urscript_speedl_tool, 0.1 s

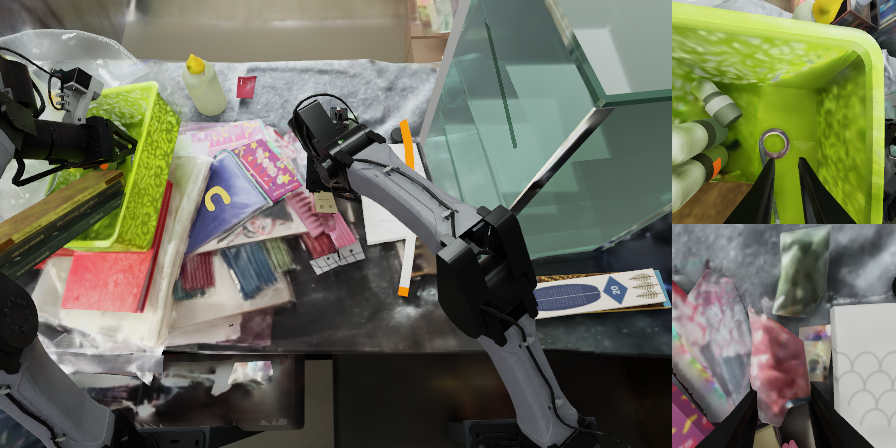R -7 735 405, -4 91 40, 100 5 -2, 48. L -360 627 405, 42 80 43, 90 -44 -7, 26. Camera 762, 0 92 39, 100 1 0

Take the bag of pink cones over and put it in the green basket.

speedl(in_tool([-0.022, -0.200, -0.209, 0.76, 0.09, -0.15]), a=5) # right
rq_move(241) # right
speedl(in_tool([0.039, 0.095, -0.168, 0.02, 0.24, 0.06]), a=5) # left
rq_move(180) # left
